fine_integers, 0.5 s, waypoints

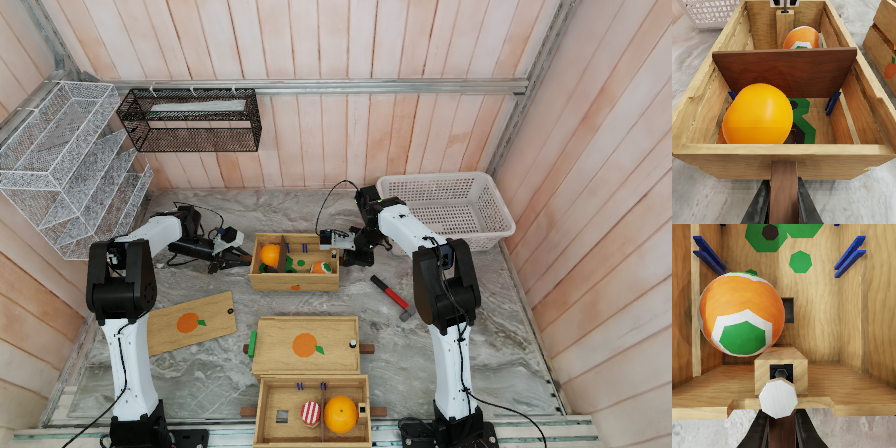R 420 -103 65, 4 44 -90, 100 -3 3, 16. L 427 169 67, 0 -88 -48, -100 3 -4, 16. Camera -119 -62 882, 63 -1 -77, -2 -100 0
41996,-10325,6516,-19994,-19651,-5004,1592,42714,16890,6693,15351,-16092,9487,1594

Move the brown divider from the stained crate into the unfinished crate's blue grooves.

42027,-10037,4831,-19868,-19552,-4593,0,42428,17068,4682,15394,-15730,9169,0
